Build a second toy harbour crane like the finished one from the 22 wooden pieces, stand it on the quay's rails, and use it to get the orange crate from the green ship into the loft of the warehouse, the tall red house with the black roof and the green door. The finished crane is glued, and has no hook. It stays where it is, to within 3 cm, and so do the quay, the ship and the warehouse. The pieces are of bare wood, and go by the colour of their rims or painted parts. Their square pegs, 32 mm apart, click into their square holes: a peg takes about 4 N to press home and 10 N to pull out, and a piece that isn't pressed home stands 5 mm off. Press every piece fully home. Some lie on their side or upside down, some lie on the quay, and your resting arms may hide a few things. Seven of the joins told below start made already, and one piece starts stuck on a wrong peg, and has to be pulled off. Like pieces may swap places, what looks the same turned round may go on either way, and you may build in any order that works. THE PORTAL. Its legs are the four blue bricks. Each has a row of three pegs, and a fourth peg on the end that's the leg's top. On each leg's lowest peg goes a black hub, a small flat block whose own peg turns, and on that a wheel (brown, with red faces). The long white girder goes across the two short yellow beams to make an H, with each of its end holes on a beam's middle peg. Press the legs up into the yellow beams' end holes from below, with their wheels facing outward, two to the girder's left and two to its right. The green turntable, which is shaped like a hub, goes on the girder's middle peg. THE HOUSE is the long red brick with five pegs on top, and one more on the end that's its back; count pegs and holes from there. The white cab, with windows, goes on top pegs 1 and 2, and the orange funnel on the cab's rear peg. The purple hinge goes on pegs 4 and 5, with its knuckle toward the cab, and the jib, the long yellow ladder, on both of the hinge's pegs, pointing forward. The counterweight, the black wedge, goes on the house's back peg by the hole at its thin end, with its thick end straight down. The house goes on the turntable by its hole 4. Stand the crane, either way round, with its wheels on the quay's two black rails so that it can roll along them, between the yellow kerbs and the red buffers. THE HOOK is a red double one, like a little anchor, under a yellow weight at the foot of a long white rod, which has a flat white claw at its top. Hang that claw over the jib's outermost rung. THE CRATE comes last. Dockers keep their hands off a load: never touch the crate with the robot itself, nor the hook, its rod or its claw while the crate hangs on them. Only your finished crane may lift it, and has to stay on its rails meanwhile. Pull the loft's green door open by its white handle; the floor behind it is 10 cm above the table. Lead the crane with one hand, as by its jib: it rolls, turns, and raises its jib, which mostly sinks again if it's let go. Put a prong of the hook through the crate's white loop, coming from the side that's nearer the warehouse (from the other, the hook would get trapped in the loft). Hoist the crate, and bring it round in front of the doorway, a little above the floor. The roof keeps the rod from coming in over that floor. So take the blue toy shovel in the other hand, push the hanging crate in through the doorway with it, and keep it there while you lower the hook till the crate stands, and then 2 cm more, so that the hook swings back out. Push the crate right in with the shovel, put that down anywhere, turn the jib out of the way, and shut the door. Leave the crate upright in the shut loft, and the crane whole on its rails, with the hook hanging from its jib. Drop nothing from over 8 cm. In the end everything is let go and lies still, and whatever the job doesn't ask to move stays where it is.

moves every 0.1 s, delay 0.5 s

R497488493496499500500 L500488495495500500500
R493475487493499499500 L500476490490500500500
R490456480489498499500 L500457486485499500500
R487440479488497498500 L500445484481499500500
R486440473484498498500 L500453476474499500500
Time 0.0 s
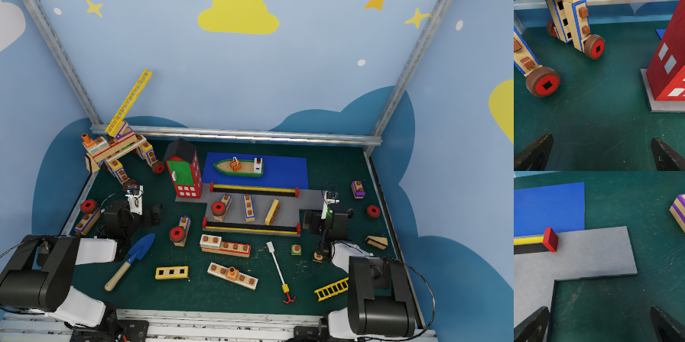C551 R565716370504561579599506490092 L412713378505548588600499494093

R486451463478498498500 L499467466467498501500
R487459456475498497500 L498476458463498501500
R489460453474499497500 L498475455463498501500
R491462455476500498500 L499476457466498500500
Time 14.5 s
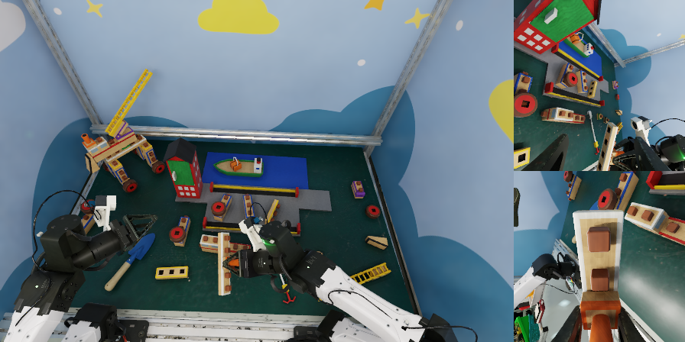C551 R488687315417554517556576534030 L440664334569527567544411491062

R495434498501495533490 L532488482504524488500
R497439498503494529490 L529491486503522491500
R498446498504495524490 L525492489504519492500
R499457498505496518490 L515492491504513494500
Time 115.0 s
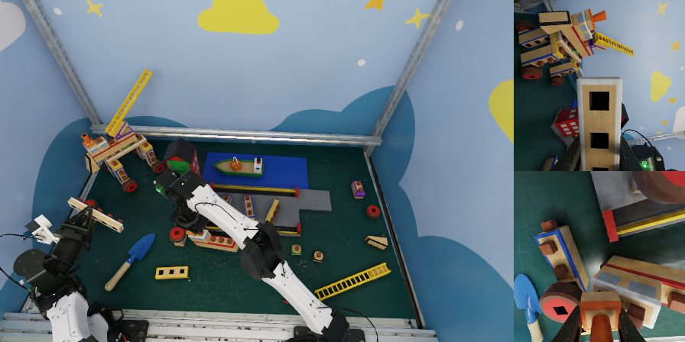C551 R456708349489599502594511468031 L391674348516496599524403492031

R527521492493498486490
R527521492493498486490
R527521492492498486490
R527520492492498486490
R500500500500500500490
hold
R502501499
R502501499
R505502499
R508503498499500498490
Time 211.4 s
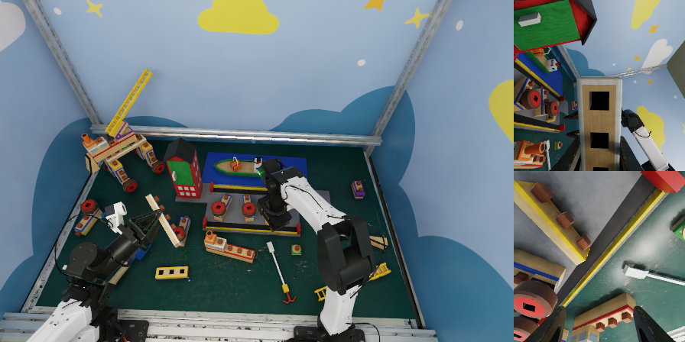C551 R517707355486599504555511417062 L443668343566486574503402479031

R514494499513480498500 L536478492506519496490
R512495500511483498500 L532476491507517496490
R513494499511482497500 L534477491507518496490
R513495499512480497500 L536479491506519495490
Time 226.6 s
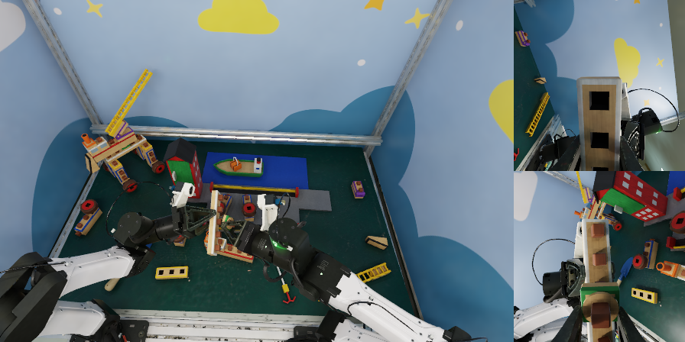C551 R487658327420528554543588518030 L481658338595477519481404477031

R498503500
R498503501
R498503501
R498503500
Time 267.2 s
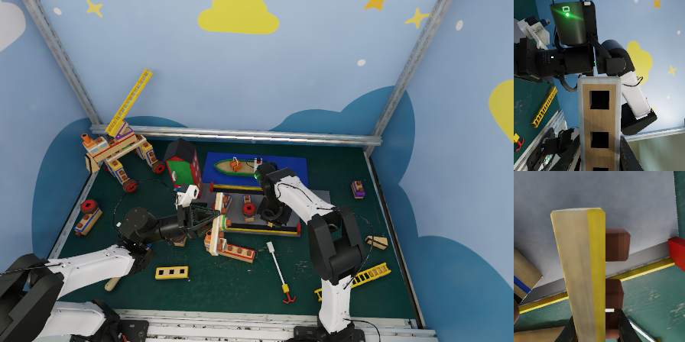C551 R522713357501600505592501460026 L483663340597487522489401491031

R508484477520502502490 L509509511485499507490
R504484488517502502490 L508505508489499505490
R502481491517501503490 L509510508487499506490
R501482488517500504490 L510516509485499507490
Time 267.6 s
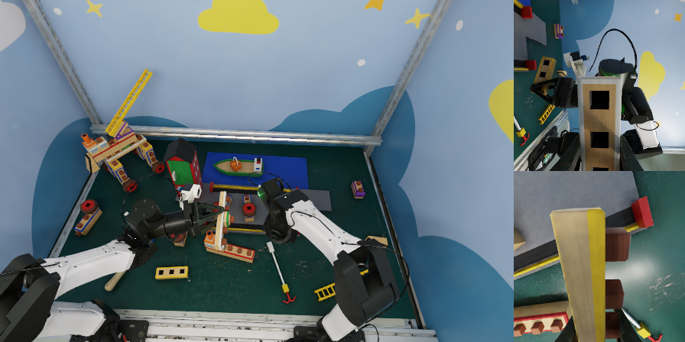C551 R526707344502598518591506459026 L484668344597498525497400503031

R502481479518498504490 L511517511484499508490
R499472478518496507490 L512519512482499509490
R497469479517495507490 L512521512481499510490
R497473482514496506490 L511520510482499510490
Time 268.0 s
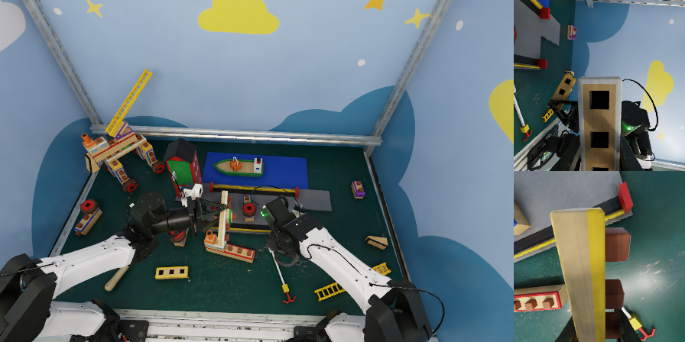C551 R528703334499595532592514462026 L485669346596507527503401513031

R494474482512494506490 L511522509481499510490
R492472483512493506490 L511524509480499511490
R491474487510494505490 L511522508481499510490
R485469491510494507490 L510522507481499510490
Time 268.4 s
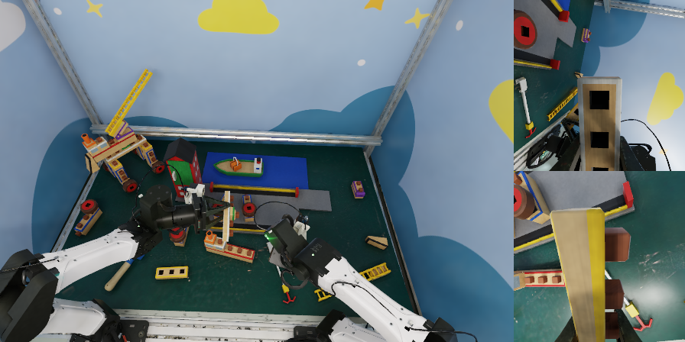C551 R527697325490588547593525472026 L487673350594518528510404525031

R479463495511495509490 L509522506481498511490
R473457496511494511490 L510522506482499511490
R466455503512497513490 L509521505483499510490
R463457510511500514490 L507520502485499509490
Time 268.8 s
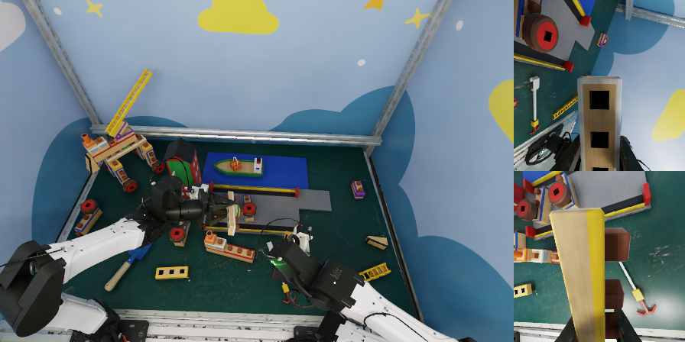C551 R524689316477581554593535487026 L490677354591531527519410539031

R456458514511502515490 L507519501485499508490
R463464515510503513490 L506515499488500506490
R460465520510505515490 L506511498491500504490
R457467526511507515490 L505509496493501502490
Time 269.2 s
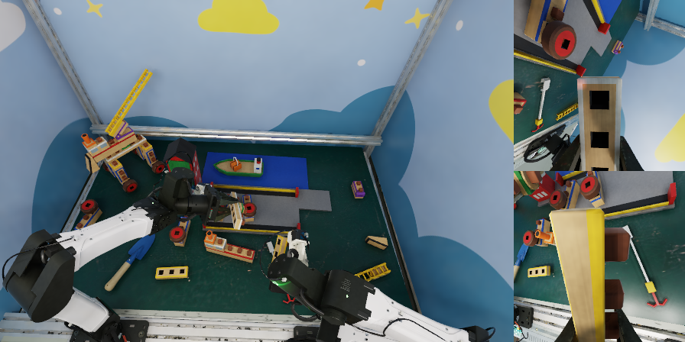C551 R519682311465575556591541501026 L492681357587543524526418551031

R450466530512508517490 L505507496494501501490
R458466526511507516490 L506505497495501501490
R458469529511508517490 L506504497496501500490
R458469532511509517490 L506504497496501500490
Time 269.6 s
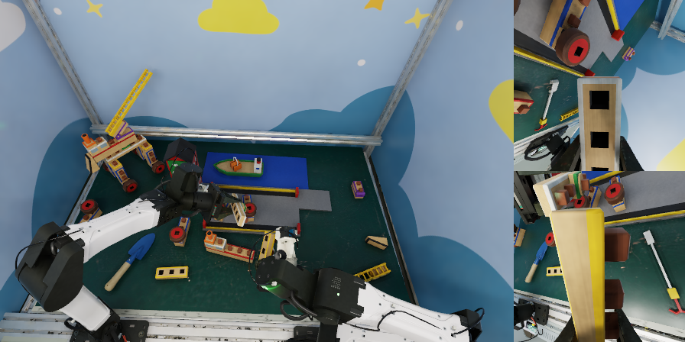C551 R510678311461571559589545505027 L492685359583551521531425558031

R452472537512510517490 L506504498496501500490
R460473532510509515490 L506504498496501500490
R466475534510510516490 L506504498496501500490
R470476534511510516490 L506504498496501500490
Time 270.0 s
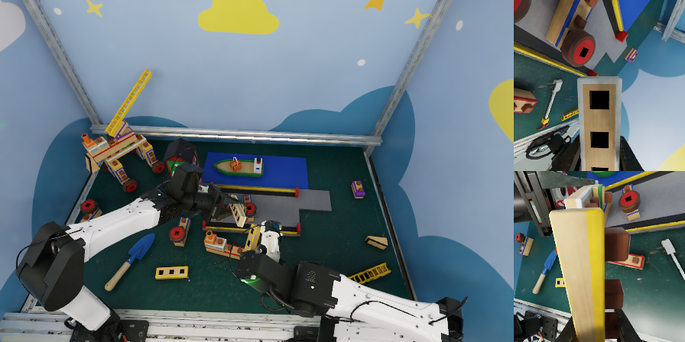C551 R500677317460567563588548505027 L492685359583552520532426560031

R471479535511511515490 L506504498496501500490
R473483532510510513490 L506503497496501500490
R477484528509509512490 L504501497
R483481523508507511490 L502500498
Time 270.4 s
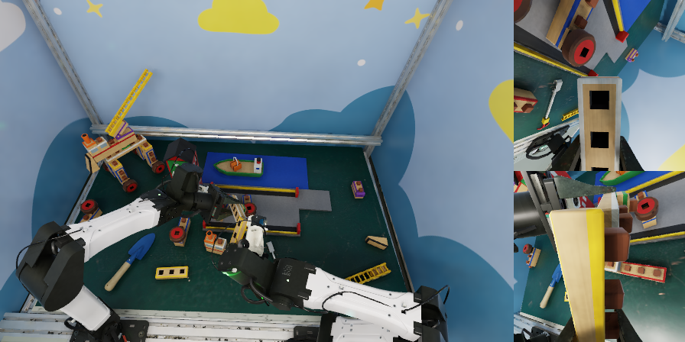C551 R491678323461562568586551503027 L492686359583552520532426560031

R490483519507506511490 L501499499
R495485516506506509490 L501499499
R498490515506505508490
R500493513505505507490
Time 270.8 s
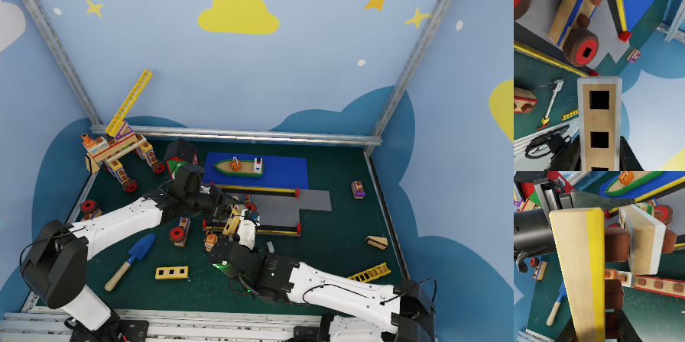C551 R485679329462557573583555501027 L493687359582553519532428561031

R501494512505505506490 L501499498
R501490512505505507490
R500487511506504508490
R500487511505504507490
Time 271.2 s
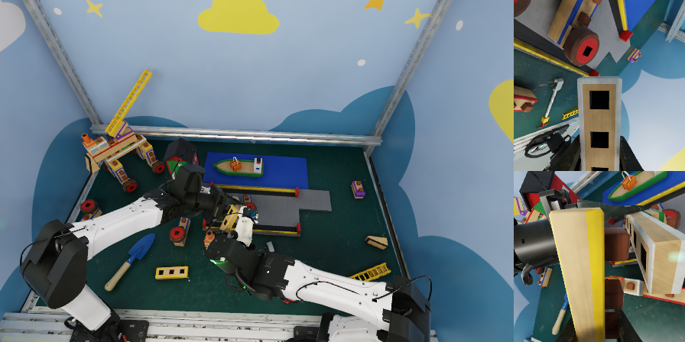C551 R483679333462553576581559499027 L493687358582554519532429562031

R500487511505504506490
R500488511504504505490
R500488510504504505490
R500489510504504505490
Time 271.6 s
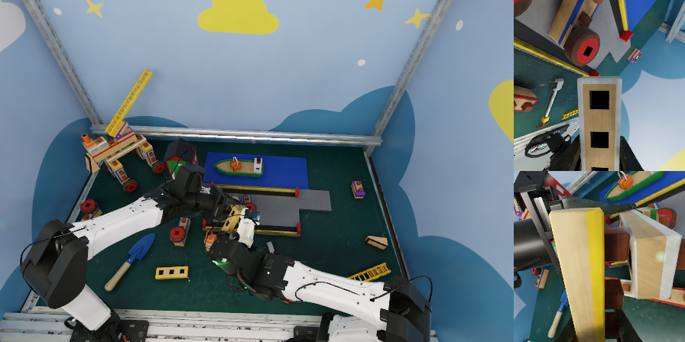C551 R484681333463553576581559499027 L493687358582554519532429562031

R500489510504504505490
R500489510504504504490
R500489510504504504490
R500489510504504504490
R500489510504504504490
R500489510504504504490
R500489510504504504490
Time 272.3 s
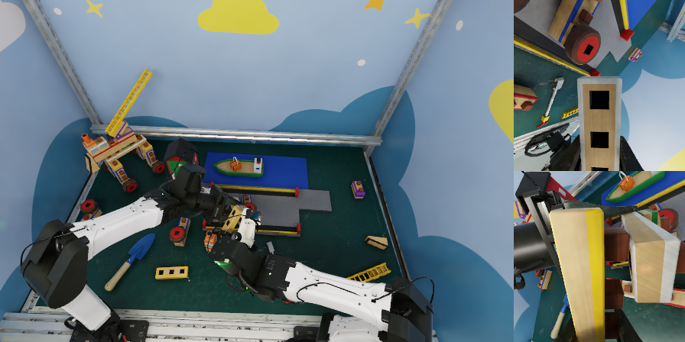C551 R484681334462551577580561499027 L494687358582554518532429563031

R500490509504504504490
R499492507503503503490
R499494504502502502490
R498496502 L499501502
R498496502 L499501502
R498496502
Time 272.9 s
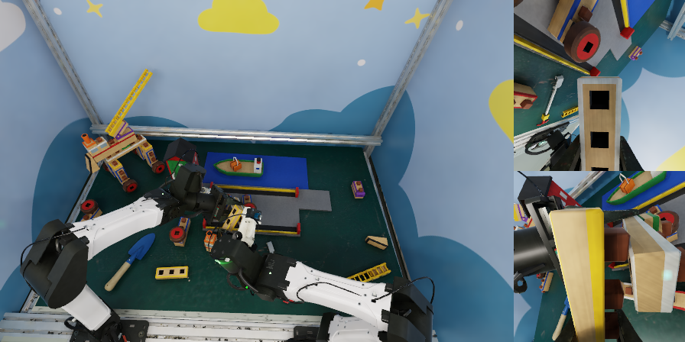C551 R485680335462550578579562499027 L494686357583553517533429563031

R498496502
R498496502
R498496502
R498496502
R497497501
R496497500
R496497500
R496497500
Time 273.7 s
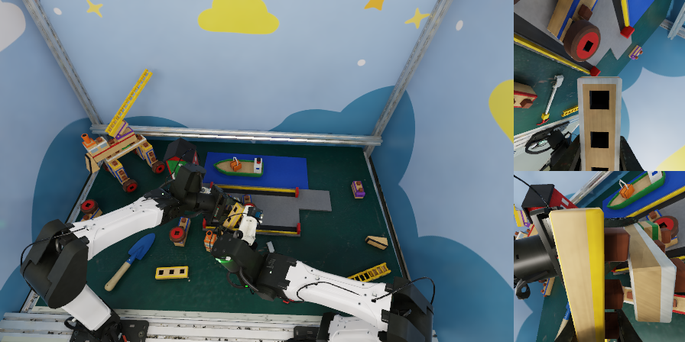C551 R485679336463548579578562498027 L494686357583553517533429563031

R496496502499499502490 L500500501
R496495505497498503490 L500500500
R495495505497498503490
R494496501497497503490
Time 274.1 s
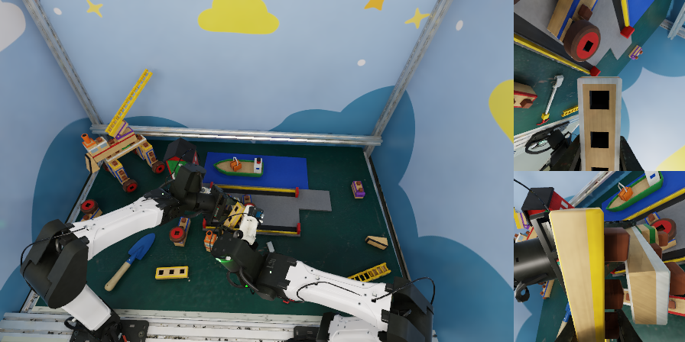C551 R485679336464548580578562498027 L494686357583553517533429563031

R494498498498497502490
R495498497498497502490
R495498497498497502490
R495498497498497502490
R495498497498497502490
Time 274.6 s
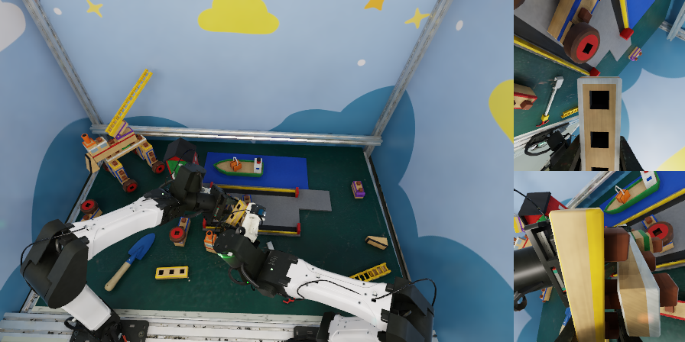C551 R487679338465548580578563496027 L494686358583553518532429563031

R495498497498497502490
R496498497499497501490
R496498497499497501490
R496498497499497501490
R496498497499497501490
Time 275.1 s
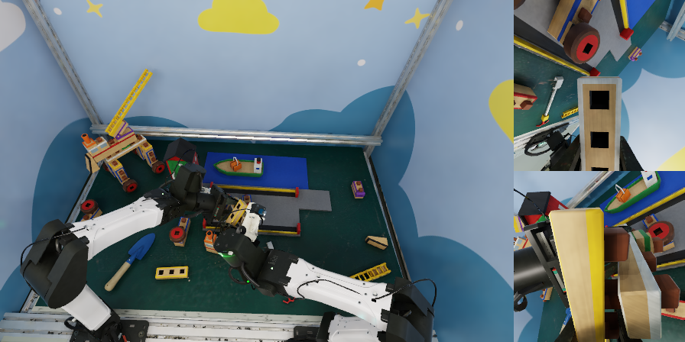C551 R487679338465549580577563496027 L494686358583553518532429563031

R496498497499497501490
R496498497499497501490
R496498497499497501490
R496498497499497501490
R497498498
R498497498
R498497499
R498497499
R498497499
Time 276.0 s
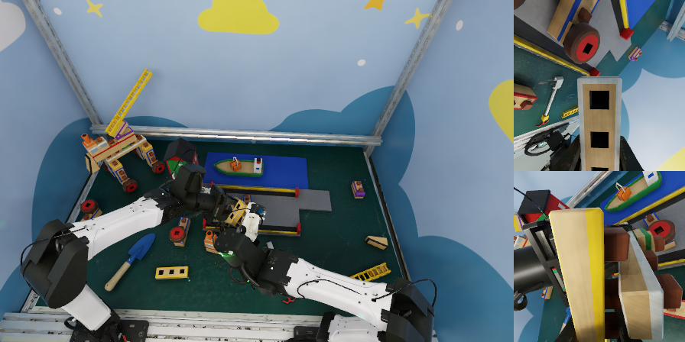C551 R486679338464549579577563496027 L494686358583553518532429563031

R499497499
R499497499
R499497499
R499497499
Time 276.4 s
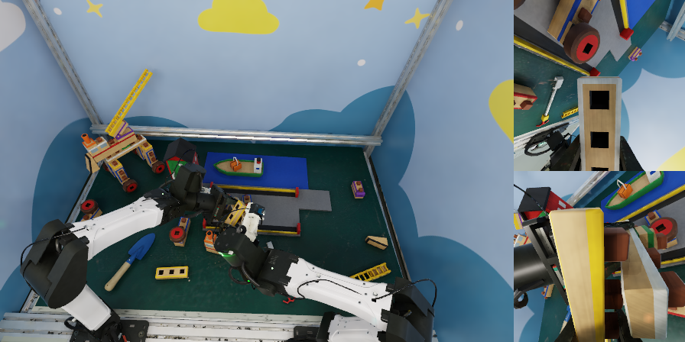C551 R486679338462550578577564497027 L494686358583553518532429563031

R499497499
R499497500
R499498500
R499498500
R499498500
R499498500
R499498500
R499498500
R500501500500499501490
R500504501501498502490 L500500500
R502505501501498502490
R504508501
R504510500
R502509500
R501508500
R501508500
R502506500 L500501500
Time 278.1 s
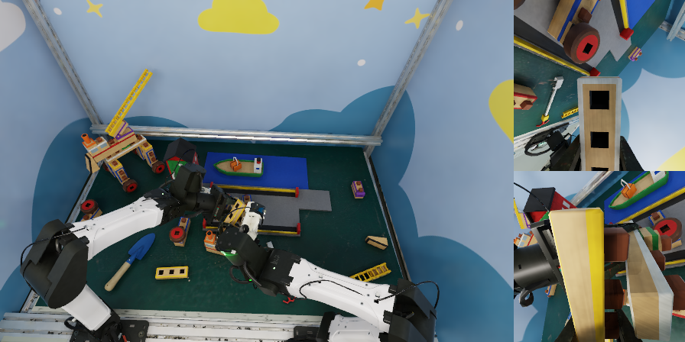C551 R486678338460548578576565498027 L494686358583553518532429563031

R503503500 L499502500500500501490
R504500501500501501490 L499504500
R504498501 L498505500499499502490
R504497501 L498506500
